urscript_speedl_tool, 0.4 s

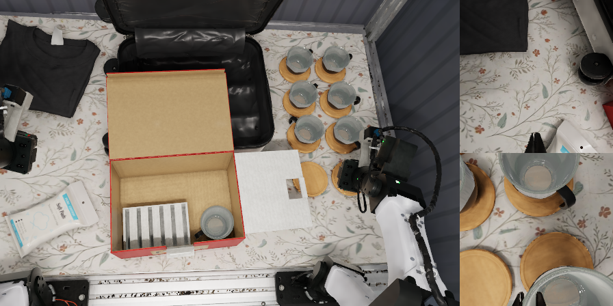R 392 803 278, 8 87 49, 99 0 -16, 10. L -311 704 278, 13 83 55, 98 -1 -22, 0. Camera 886, 11 93 36, 99 -12 0

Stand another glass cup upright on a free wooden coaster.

speedl(in_tool([-0.016, 0.000, 0.022, 0.00, -0.01, -0.01]), a=5) # right
rq_move(255) # right
speedl(in_tool([0.000, 0.000, 0.000, 0.00, 0.00, 0.00]), a=5) # left
rq_move(255) # left
